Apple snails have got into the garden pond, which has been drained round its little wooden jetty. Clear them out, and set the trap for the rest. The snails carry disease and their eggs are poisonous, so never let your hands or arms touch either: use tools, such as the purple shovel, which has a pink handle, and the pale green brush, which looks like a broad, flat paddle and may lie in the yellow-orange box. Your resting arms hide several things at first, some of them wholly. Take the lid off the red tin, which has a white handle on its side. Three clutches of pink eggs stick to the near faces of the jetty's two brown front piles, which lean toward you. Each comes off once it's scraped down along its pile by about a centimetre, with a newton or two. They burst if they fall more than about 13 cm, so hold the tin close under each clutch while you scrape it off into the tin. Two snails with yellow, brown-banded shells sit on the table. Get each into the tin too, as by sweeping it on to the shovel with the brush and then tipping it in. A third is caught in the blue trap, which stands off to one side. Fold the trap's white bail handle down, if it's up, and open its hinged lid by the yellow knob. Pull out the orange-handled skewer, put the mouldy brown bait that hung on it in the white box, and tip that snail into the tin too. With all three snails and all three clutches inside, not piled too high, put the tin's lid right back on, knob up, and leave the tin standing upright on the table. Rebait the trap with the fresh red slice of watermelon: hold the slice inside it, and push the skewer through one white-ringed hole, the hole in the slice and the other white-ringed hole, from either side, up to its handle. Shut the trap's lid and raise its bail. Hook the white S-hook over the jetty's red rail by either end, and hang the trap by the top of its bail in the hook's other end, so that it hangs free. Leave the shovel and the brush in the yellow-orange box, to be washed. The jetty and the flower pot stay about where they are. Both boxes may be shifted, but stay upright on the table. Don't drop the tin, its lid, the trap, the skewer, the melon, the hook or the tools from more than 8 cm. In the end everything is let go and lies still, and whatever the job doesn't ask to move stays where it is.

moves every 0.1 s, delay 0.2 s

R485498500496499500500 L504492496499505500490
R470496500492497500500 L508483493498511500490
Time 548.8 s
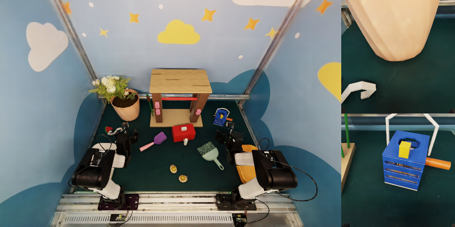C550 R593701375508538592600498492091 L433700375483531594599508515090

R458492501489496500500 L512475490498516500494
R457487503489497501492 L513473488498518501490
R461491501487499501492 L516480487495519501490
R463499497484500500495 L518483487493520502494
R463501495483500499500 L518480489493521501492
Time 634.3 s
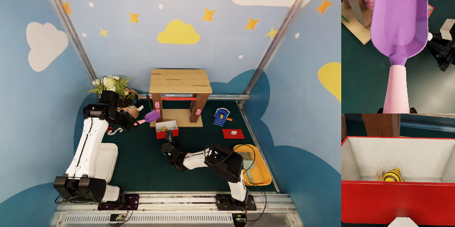C550 R496703363484534593598499517020 L460652355547580538569493428022

R484485501503507502490
R485484503503507502490
R486483501503506503490
R488482500503506503490
R491483500503506503490
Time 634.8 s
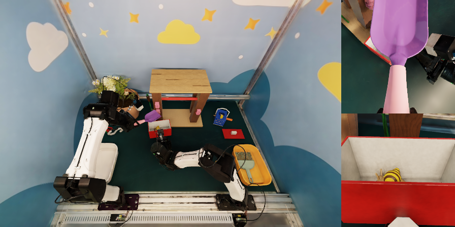C550 R487702363485534593599498516020 L460652355547580538569493428022

R492483500504506503490
R493484500504506503490
R493484500504505503490
R492483501504505503490
R495482501504505503490
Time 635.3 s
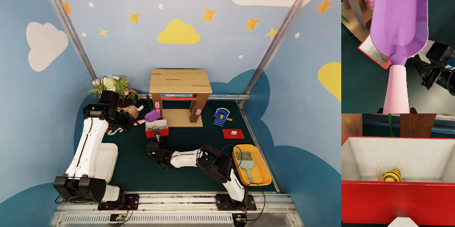C550 R483701363486535593599498515020 L460652355547580538569493428022

R497482500504505503490
R500483500504505504490
R501484500504505504490
R500483500504505504490
R500483500504505504490
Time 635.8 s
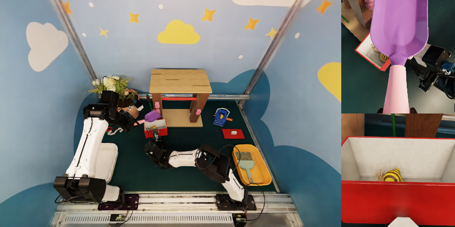C550 R481701363487535593599498515020 L460652355547580538569493428022

R500484500504504503490
R500488500503503503490
R501492500502502502490
R501494501
R500494501
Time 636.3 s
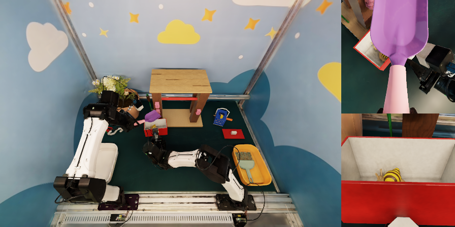C550 R481698363490532594599499511020 L460652355547580538569493428022

R499495501
R499495500
R499495500
R499495501
R499496500
R499496500
R499496500
R499497500
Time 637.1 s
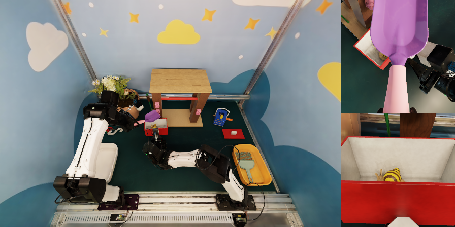C550 R482698363490531594599500510020 L460652355547580538569493428022

R500497500
R500497500
R499497500
R499497500
R500498500
R500498500
R500498500
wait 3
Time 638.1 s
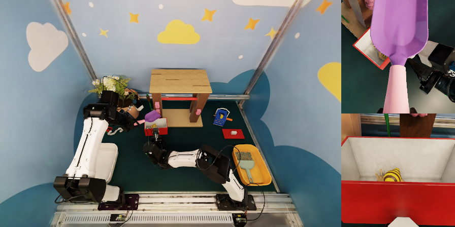C550 R481697363490531595599501510020 L460652355547580538569493428022

hold
R500502506 L502510508499500499490
R501502513500498499490 L503519517
R501502518 L504521527
R501503521500498498490 L503520531
R501503517 L503511528
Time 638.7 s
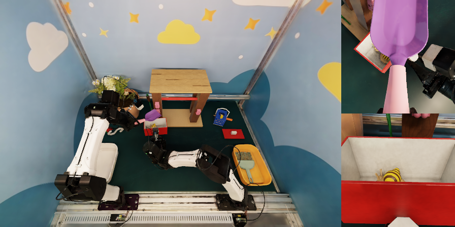C550 R481697364488531594599501512020 L460655359547580538570493429022

R499506510 L503502522
R498510504 L502495512
R498512502 L502495505
R498512502 L501496503
R498511502 L501496503
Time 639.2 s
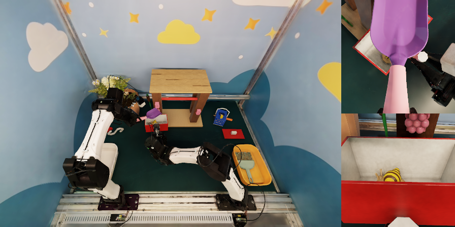C550 R482695369488530595599501512020 L461659366547581536570491429022

R499511502 L502502505
R500512501 L502508506
R501510500 L502513508
R501506500 L501518509
R501502500 L501520510
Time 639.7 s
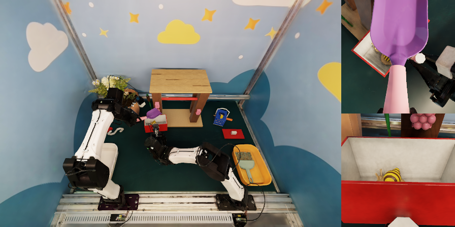C550 R481697369488531594599500513020 L461660366547581535569491429022

L500521511
L499522511
L499522511
L498518510
L498514509
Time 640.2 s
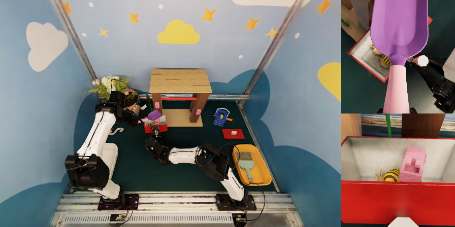C550 R481697369488531594599500513020 L462667368549580535568490428022

L497510508
L497509508
R500500487 L496501494501499501490
R499499476 L496494481
R501499477 L496494480
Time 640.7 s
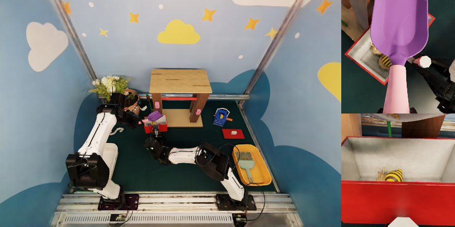C550 R481697369488531594599499513020 L462668368549580535568489428022

R496477475 L489479468500498498490
R492452477 L482469460498497496490
R490428481501503503490 L479459454497497493490
R493429488502504505490 L487467463498499495490
R493421489502504505490 L492462463499501494490
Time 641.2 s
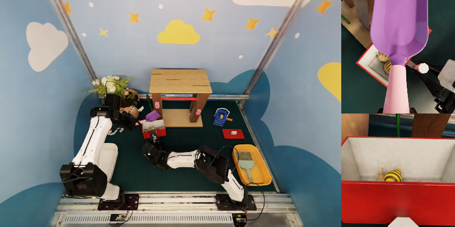C550 R477697360487535593599495516020 L457660360550578539571489431022

R503446492502505502490 L502471472499503495490
R508469494500504499490 L506474481500503496490
R511484494500503497490 L511479487501504497490
R511488495500503498490 L510484490501503498490
R509485496 L510488492501503498490
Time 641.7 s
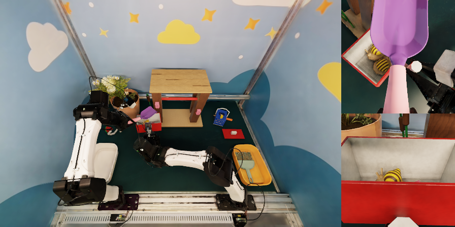C550 R473680358486533593599500515020 L456647355553573542571489430022

R508483496501503501490 L508492493
R507483496502502501490 L507493494
R505483497502502502490 L506493495499501498490
R503487498 L506494496500501498490
R501496499 L506496496
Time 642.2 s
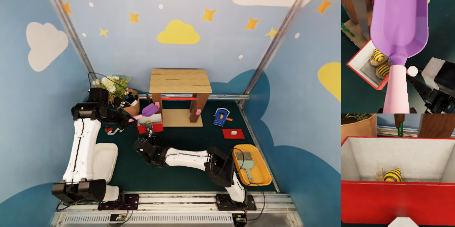C550 R475678358488532594599499513020 L458641355555571544569492428022

R500503500 L505498497
R499506501 L504498497
R498505501 L502501497
R498505501 L502502497
R498505501 L502502497
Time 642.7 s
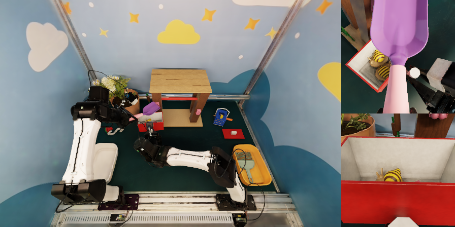C550 R476675357489531594599501512020 L459640355555570545569492428022

R498505501 L502502497
R498505500 L502502497
R498505501 L501501497
R498504500 L501501498
R498504500 L500501498
R498504500
R498504500
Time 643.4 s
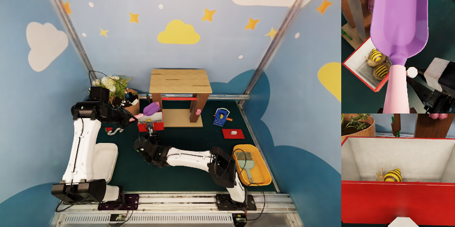C550 R476675357489531594599501512020 L460640354556571543568490428022

R498504500
R498504500
R499503500
hold
hold
hold
